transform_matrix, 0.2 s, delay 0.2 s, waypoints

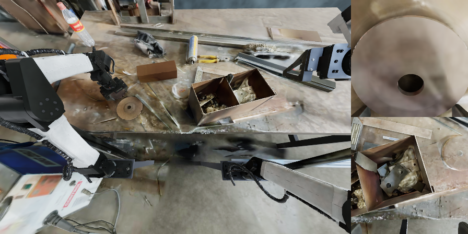R 275 -356 311, 51 0 -86, 1 -100 0, 94. L 389 338 14, 5 2 -100, 68 -73 2, 79. Camera 45 -1 554, 36 2 -93, 1 -100 -2
right matrix: 0.861 0.005 0.508 0.275 0.004 -1.000 0.004 -0.356 0.508 -0.001 -0.861 0.311; gripper: 0.094
left matrix: 0.734 0.678 0.045 0.389 0.678 -0.735 0.019 0.338 0.046 0.017 -0.999 0.014; gripper: 0.079

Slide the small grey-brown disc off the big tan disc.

left matrix: 0.741 0.671 0.032 0.376 0.669 -0.742 0.042 0.331 0.052 -0.009 -0.999 0.011; gripper: 0.078
